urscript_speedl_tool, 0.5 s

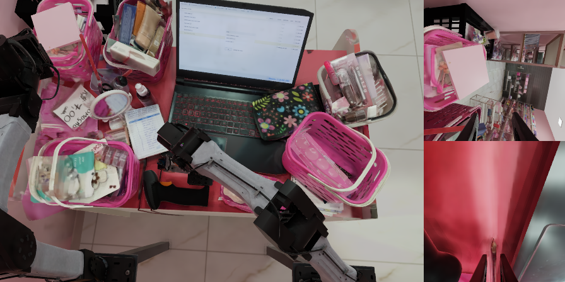R -42 838 151, 8 100 -2, 7 1 100, 16. L -441 599 425, -25 37 89, -8 -93 36, 40. Camera 860, -3 96 28, 100 3 0

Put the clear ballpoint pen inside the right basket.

speedl(in_tool([0.001, 0.001, 0.015, 0.00, 0.00, 0.00]), a=5) # right
rq_move(213) # right
speedl(in_tool([0.000, 0.000, 0.000, 0.00, 0.00, 0.00]), a=5) # left
rq_move(146) # left
